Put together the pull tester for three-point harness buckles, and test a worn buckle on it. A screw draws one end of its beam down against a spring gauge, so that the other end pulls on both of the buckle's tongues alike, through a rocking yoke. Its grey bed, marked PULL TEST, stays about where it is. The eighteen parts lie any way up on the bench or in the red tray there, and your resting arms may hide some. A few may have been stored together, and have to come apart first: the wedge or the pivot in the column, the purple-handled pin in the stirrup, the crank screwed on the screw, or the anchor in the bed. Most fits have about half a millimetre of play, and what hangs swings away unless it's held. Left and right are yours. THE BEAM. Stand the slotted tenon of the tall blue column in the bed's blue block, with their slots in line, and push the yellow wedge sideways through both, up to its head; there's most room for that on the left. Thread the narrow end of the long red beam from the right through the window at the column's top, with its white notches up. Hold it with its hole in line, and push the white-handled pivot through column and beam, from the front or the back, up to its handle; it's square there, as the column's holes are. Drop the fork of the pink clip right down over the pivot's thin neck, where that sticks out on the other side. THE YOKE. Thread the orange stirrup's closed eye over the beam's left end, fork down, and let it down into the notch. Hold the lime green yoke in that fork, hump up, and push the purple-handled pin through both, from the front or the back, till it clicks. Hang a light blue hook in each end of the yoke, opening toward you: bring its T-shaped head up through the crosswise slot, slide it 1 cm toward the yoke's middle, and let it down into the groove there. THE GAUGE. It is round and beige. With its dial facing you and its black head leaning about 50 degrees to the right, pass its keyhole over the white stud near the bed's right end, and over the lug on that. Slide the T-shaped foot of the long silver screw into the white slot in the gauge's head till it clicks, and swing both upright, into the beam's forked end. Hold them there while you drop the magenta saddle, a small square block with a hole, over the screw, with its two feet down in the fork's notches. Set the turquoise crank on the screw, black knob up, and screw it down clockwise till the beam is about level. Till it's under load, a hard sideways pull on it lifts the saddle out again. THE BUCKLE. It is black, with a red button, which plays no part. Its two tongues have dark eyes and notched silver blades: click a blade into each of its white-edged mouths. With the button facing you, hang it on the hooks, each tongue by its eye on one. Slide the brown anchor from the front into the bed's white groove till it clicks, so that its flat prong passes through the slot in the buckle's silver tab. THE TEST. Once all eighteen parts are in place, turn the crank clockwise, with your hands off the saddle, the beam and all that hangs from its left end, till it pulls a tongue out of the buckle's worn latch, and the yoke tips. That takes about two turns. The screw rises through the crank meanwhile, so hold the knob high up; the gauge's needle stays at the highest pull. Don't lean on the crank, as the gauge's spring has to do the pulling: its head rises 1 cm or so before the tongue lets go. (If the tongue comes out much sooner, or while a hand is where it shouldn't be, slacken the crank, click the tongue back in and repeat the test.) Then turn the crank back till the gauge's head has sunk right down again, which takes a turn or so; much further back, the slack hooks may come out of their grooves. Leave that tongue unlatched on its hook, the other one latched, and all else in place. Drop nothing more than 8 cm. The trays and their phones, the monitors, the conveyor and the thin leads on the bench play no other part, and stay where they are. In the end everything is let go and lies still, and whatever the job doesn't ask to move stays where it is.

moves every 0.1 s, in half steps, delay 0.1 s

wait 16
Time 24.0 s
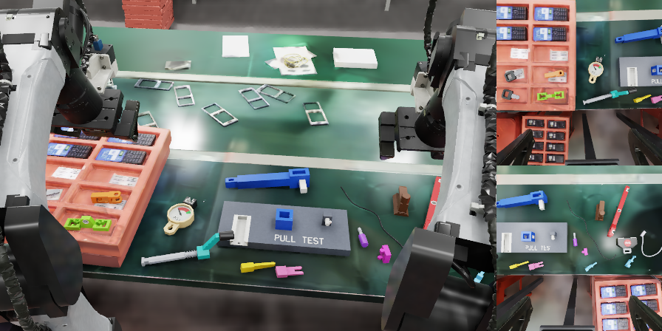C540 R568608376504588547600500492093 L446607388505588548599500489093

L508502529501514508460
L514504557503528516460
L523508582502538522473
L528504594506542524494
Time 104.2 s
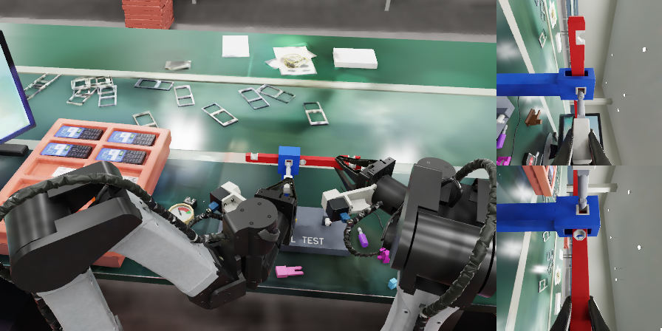C540 R545634404436501577500400501016 L522633388535501594501400501014

R488494505
R486494503
R486494503
R486494503
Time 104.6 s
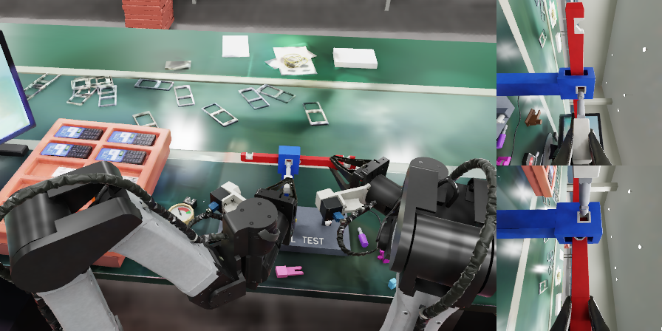C540 R543634405436501577500400501016 L522633388535501594501400501014

R488494503
R486494503
R486494501
R488494499500500500490
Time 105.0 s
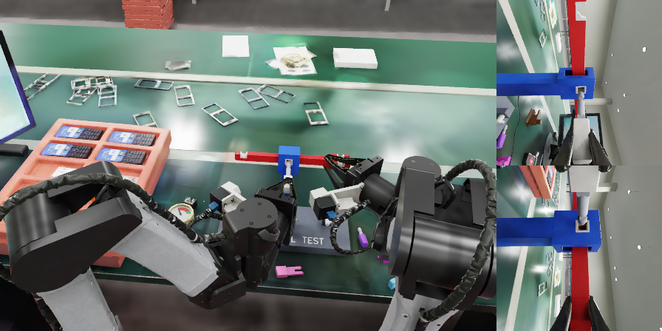C540 R540633405436501577500400500016 L522633388535501594501400501014

R494496500
hold
hold
hold
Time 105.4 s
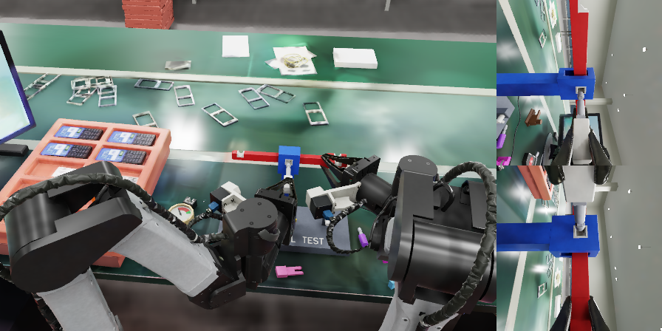C540 R539633405436501577500400501016 L522633388535501594501400501014

hold
L500500504
L500500506
L497500508
L499500508
L499500508
L500500506
L502500506
L503500508
L503500508
L504502506
L504502504
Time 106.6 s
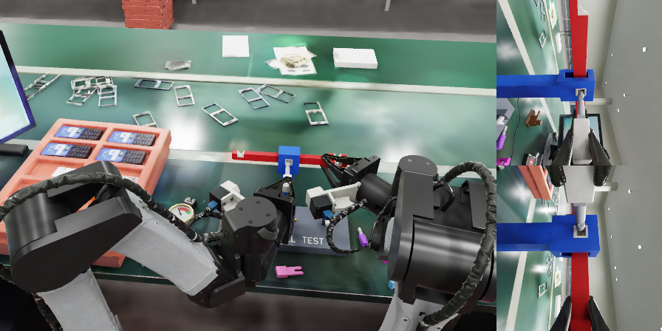C540 R539633405436501577500400501016 L522633389535501594501400501014

L504502504
L502504506
L502504506
L502502506
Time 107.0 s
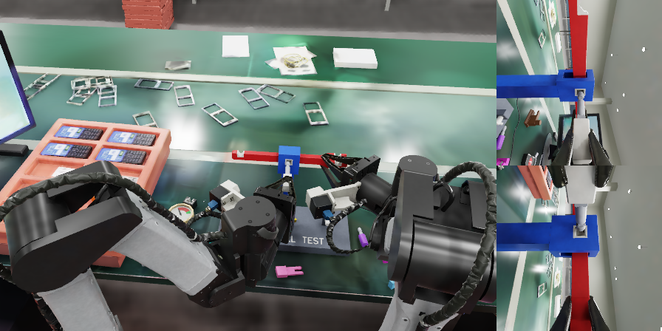C540 R539633405436501577499400500016 L522632389535500594500400500014

L504502504
L504502504
L504500504
L506500502
L508500503
L508502503
L508502505
L506502504
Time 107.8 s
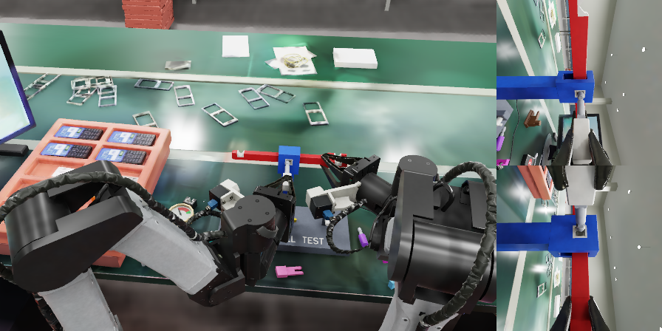C540 R539633405436501577499400500016 L522633390535501594501400501014

L504500504
L504498506
L506498506
L505498508
L503498508
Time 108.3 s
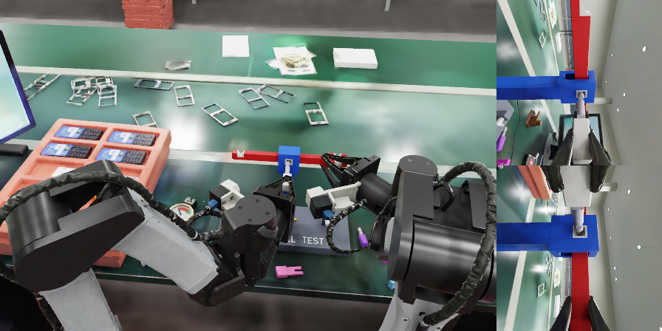C540 R539633405436501577499400500016 L522633390536501593501400501014

L503500508
L504500506
L504500504
L504500504
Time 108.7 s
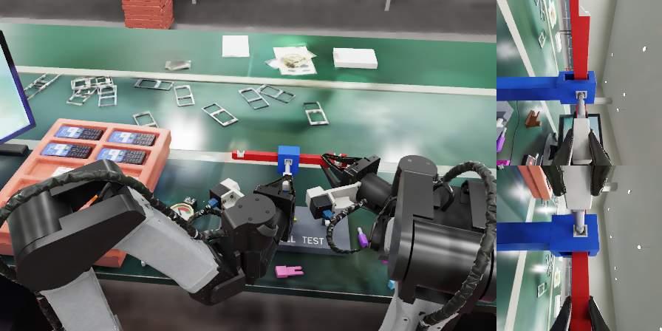C540 R539633405436501577499400500016 L522633390536501593501400500014

L504500504
L504500504
hold
hold
hold
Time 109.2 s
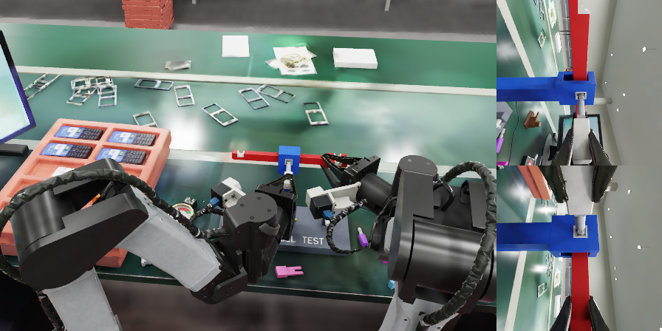C540 R539633405436501577499400500016 L523633391535501594500400500014

hold
L502500504
L503500508
L503500510
L503500510
L503500510
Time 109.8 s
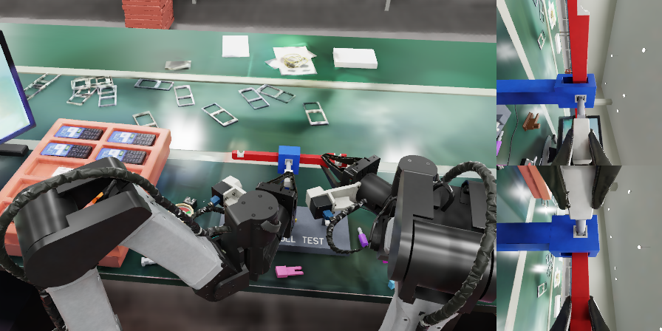C540 R539633405436501577499400500016 L523633393535501594500400500014

L503500510
L503500510
L503500510
L503500510
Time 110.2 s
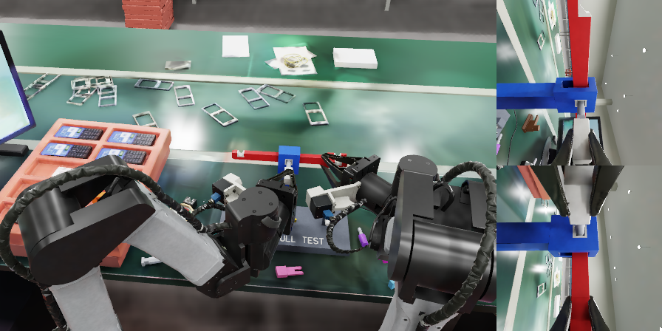C540 R539633405436501577499400500016 L523633394535501594500400500014

L503500510
L503500510
L503500510
L503500512
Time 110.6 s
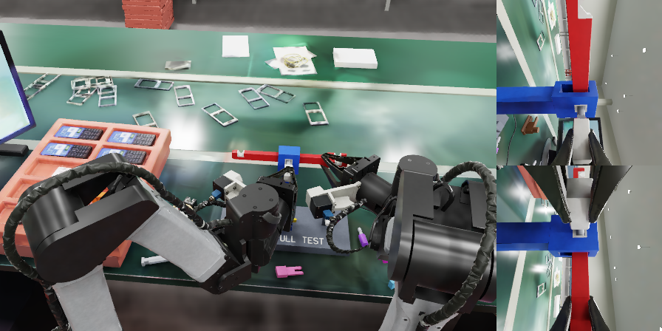C540 R539633405436501577499400500016 L523633396535501594500400501014

L503500512
L505500512
L505500510
L503500510
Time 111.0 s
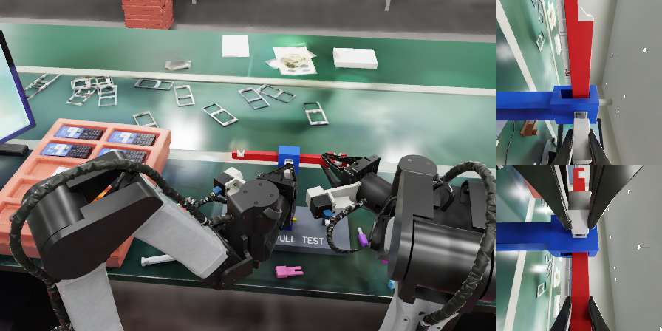C540 R539633405436501577499400500016 L523633398535501594501400501014

L501502510
L499502508500500500490
L495500508
L493500508500498498490
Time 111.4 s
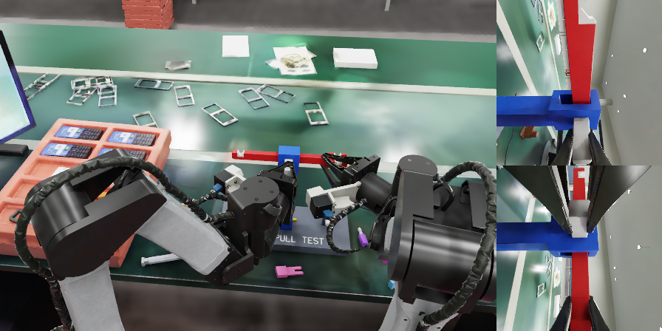C540 R539633405436501577499400500016 L523633400535501594501400501014

L491500507500496498490
L492500505
L492500505
L492498505
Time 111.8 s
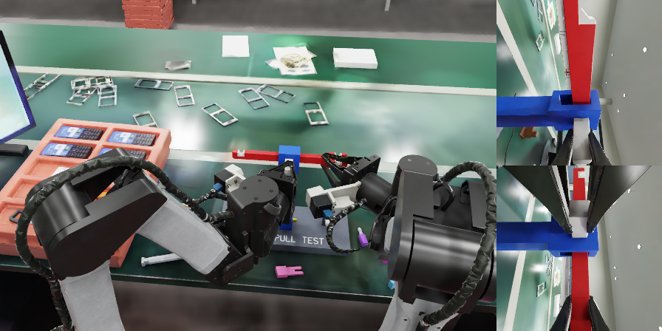C540 R539633405437501577499400500016 L523633400535500594500400500014

L492500505
L492500505
L492500505
L492500505
L494500506
L494500504
L494498504
L494500504
L494500504
L494500504
L494500504
L494500504
L494500504
L494500504
R500500500500500500516 L496500502500498500516
R498500500500500500516 L498500502500500500516
R498500500500500500514 L498500500500500500514
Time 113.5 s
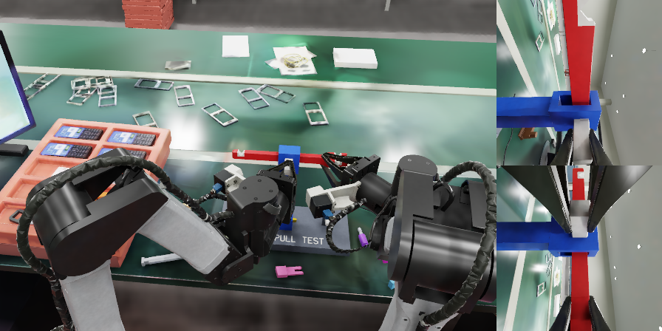C540 R539633405436500577499400500030 L520633403530500595500400501029

L521500485500510500500
L529500480500514500500
L529500480500514502500
L529500480500514502500
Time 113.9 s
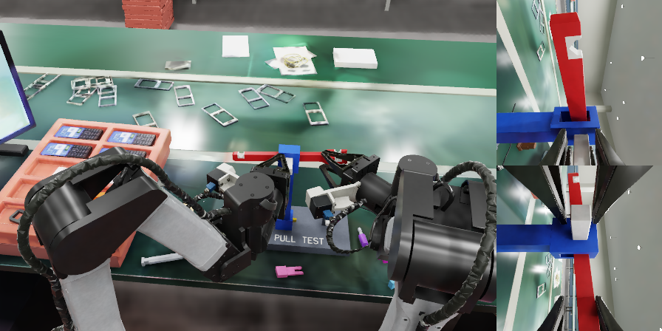C540 R539633405436500577499400500031 L519633403529500596499400501029

L527500482500512502500
L523500486500512502500
L517500489500508502500
L510500495500506502500
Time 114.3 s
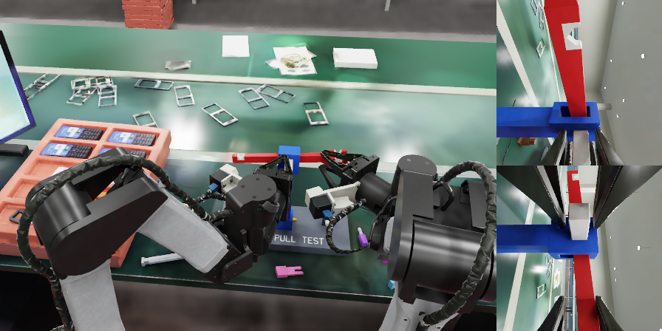C540 R539633405436500576499400500031 L521633401531500595499400501029

L508500497
L506500498
L502500498
hold
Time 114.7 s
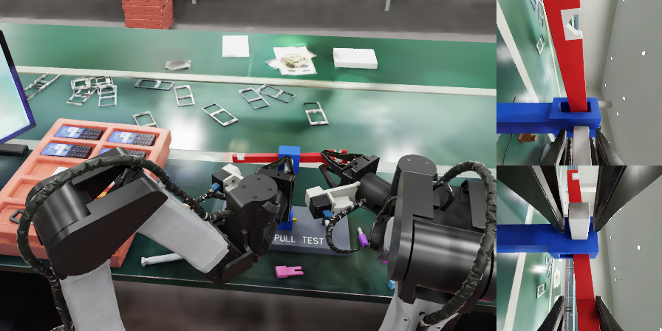C540 R539633405436500577499400500031 L522633401533501594500400501029

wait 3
R509500491 L495500488
R519500481 L494500476
R533502464 L483500455
R542502449 L470504442
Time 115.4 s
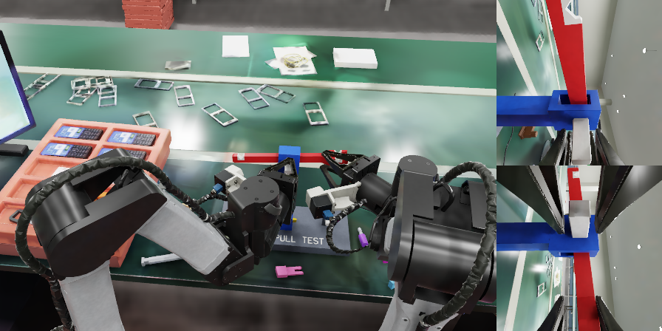C540 R541633404437501578499400500031 L524633398536501593500400501029

R514518441490492501515 L438504470500486498500
R480534439480484505515 L416504502500474494500
R465542448478482504509 L414504522500472494500
R459552451469484508500 L408502532500468494500
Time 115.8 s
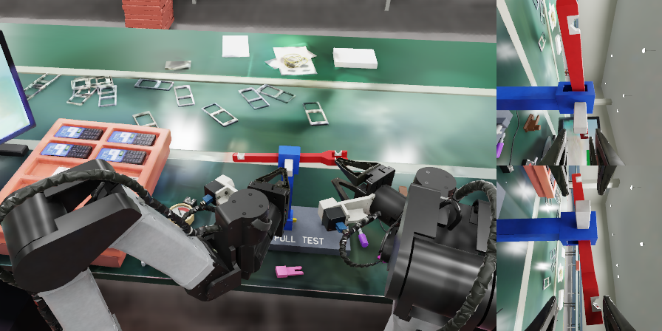C540 R543635396436504577500400505045 L516633394531501595500400501029

R457556451465488510500 L404500532502468494500
R455556449463488512500 L400498533502468494500
R453552451463492512500 L396500531502468496500
R455550455461494511500 L396500531502468498500
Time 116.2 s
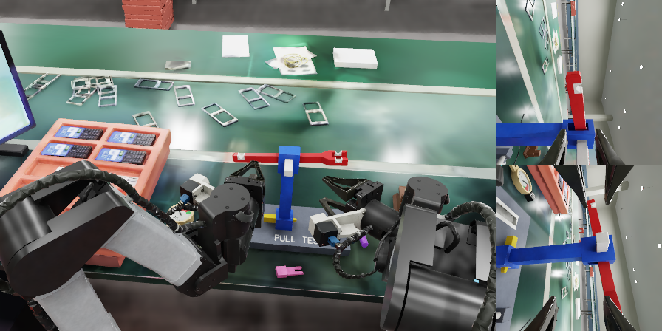C540 R537641390432512573504402520046 L503633400517500598500400500029

R455546457461496511500 L402502527502470500500
R462544465459500509500 L400504525502470502500
R468548472457502509500 L400504523502470502500
R472550476455504509500 L398502521502470502500
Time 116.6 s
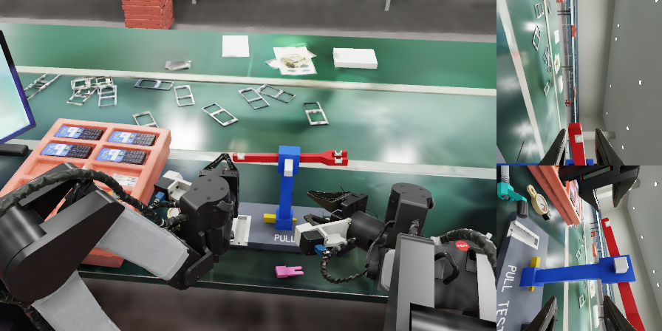C540 R529646384430522568506407536046 L487634406501500600501400500029

R475550478455506507500 L400500521502470502500
R477546480456508505500 L400500519500470502500
R479540485458508503500 L401502517500470502500
R483536489458510503500 L401504515500470502500
